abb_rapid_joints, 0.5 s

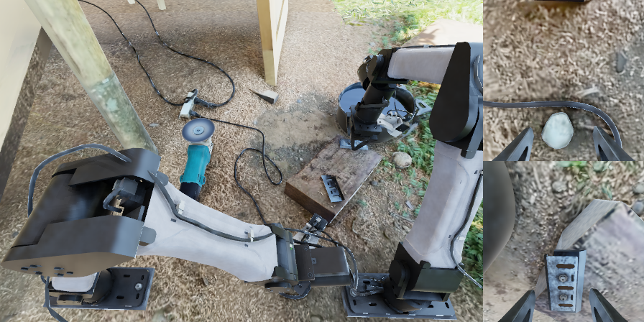R joints -2 121 94 -62 1 94, 404 -321 79, 1 -1 -100, -99 11 -1, 56. L joints -88 118 71 -25 -18 -46, 70 -111 25, 33 -26 -91, -64 -77 -1, 63. Camera -82 -4 600, 61 3 -79, 3 -100 -2
T_ROB_R: MoveAbsJ [-1.7,121.1,94.0,-61.7,0.9,94.0], vmax, fine, tool0;
T_ROB_R: g_MoveTo 56.5;
T_ROB_L: MoveAbsJ [-88.4,118.2,70.8,-25.3,-18.4,-46.3], vmax, fine, tool0;
T_ROB_L: g_MoveTo 63.0;

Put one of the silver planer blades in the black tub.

T_ROB_R: MoveAbsJ [-2.3,121.6,93.0,-60.9,0.6,92.9], vmax, fine, tool0;
T_ROB_R: g_MoveTo 55.6;
T_ROB_L: MoveAbsJ [-87.6,118.3,69.6,-24.1,-17.1,-44.8], vmax, fine, tool0;
T_ROB_L: g_MoveTo 62.2;
